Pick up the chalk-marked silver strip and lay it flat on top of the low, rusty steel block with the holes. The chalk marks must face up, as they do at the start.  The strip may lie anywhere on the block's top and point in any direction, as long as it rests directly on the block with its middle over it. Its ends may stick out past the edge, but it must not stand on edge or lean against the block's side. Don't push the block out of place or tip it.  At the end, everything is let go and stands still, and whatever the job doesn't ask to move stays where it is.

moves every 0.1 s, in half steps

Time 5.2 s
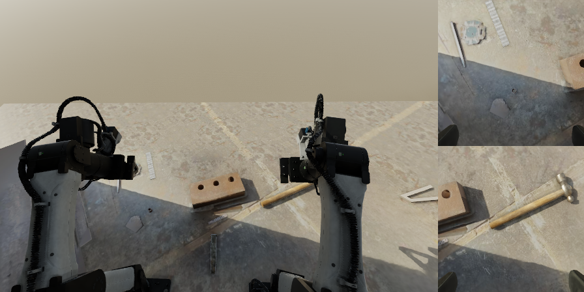C549 R556632334502589546600500497094 L420630338503587550600498497094

L496520522496496499460
L493542542492494497460
L488552551491492498477
L487558563491490498500
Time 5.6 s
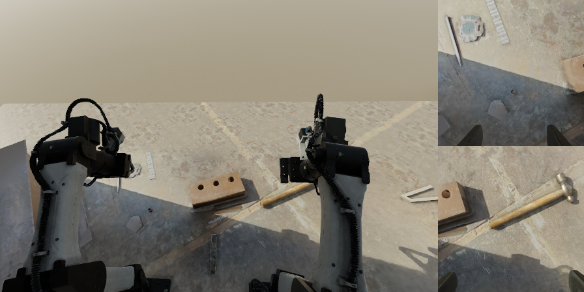C549 R556632334502589546600500497094 L419636343504589545600496500052

L487552569494488498500
L487552576494488498500
L489542560496490499500
L489542560494490501500
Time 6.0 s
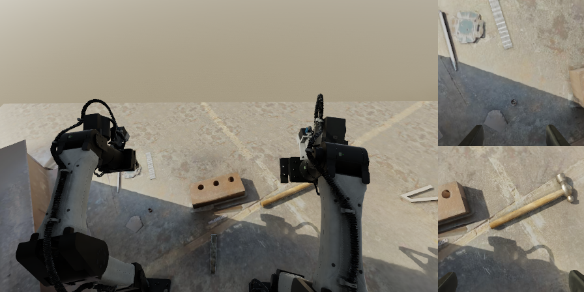C549 R556632334502589546600500497094 L417645352503592540600494506052

L490540563496488502500
L487546573494488501500
L487532563497490500500
L487524566502490501500
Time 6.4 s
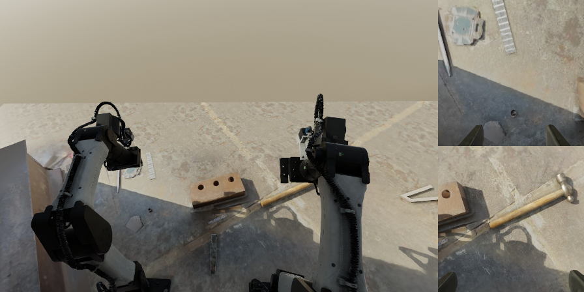C549 R556632334502589546600500497094 L416655360503594534599493511052

L487522569500488503500
L484532579499488502500
L488530564496490502500
L489536560496490502500
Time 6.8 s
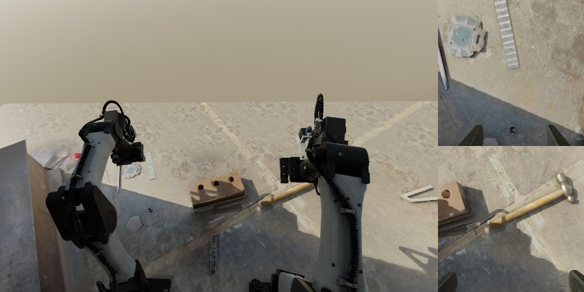C549 R556632334502589546600500497094 L414661370501595530598493516052

L490534563496488502500
L487540573496488502500
L490536558496490502500
L491542554493490502500
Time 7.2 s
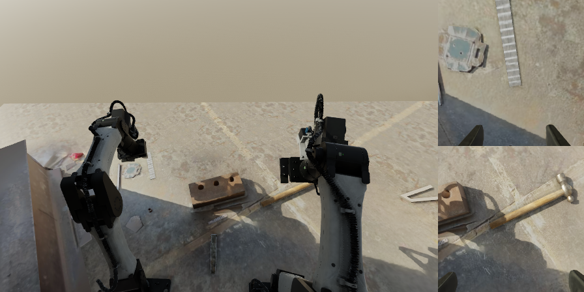C549 R556632334502589546600500497094 L412669380500596527597494522052

L491544554492490501500
L490550563490488503500
L495548539487490500500
L496558528483490502500
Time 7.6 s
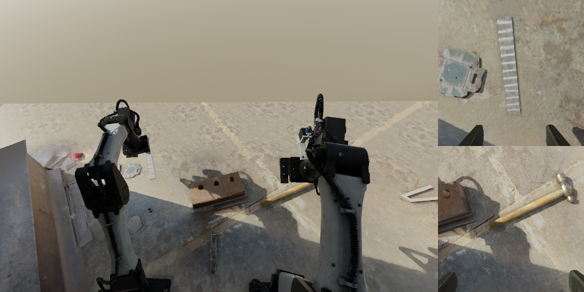C549 R556632334502589546600500497094 L410676391499596527596494527052

L496560525482488501500
L496566532483488502500
L498562519482490501500
L500562500482492501500
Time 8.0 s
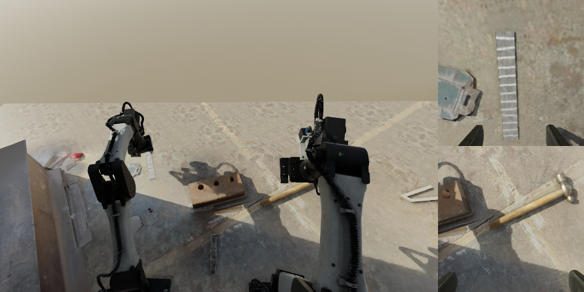C549 R556632334502589546600500497094 L408686398498597524595495532052

L502552491484494501500
L503544492486496502500
L502546494488498503500
L504548495488498503500
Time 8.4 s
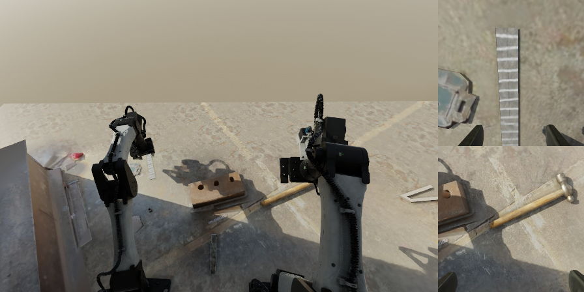C549 R556632334502589546600500497094 L408691398497598520594496534052

L504540495490498503500
L502534497492498501500
L503534500493500502500
L502540501493500502500
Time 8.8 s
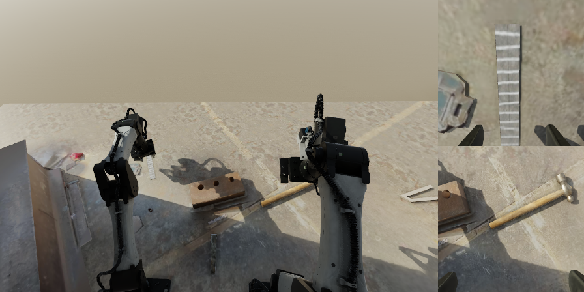C549 R556632334502589546600500497094 L408694398497598518594496535052

L502540501493500502500
L502534501493500502500
L501528498493500502500
L501522498495500504500
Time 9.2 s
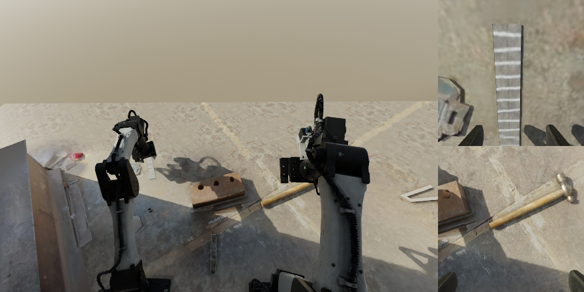C549 R556632334502589546600500497094 L408697398498599517594496535052

L501514498
L501512498
L502512497
L502512497
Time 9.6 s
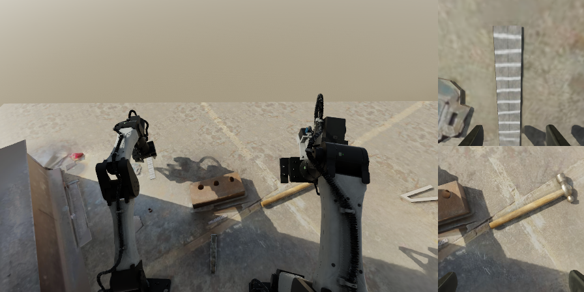C549 R556632334502589546600500497094 L408697399496598517594497535052

L502512497
L502510497
L500504497
hold
